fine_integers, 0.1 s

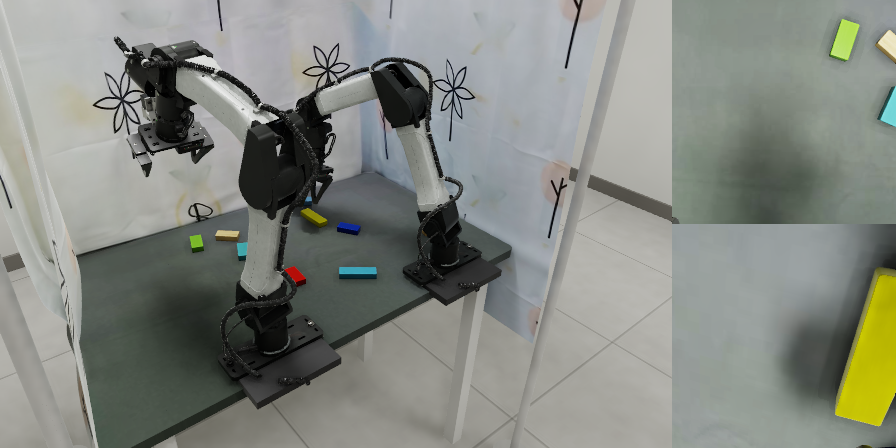R 335 -81 78, -8 21 -97, 18 -96 -22, 50. L 272 273 303, 44 -1 -90, -1 -100 1, 94. Camera -703 601 762, 69 -51 -52, -60 -80 0
33460,-8076,7795,-29058,-2714,934,5014,27215,27335,30327,30508,-146,7151,9400

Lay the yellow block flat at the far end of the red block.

34266,-8812,7354,-31532,-1353,284,5036,27211,27328,30348,30505,-151,7161,9400
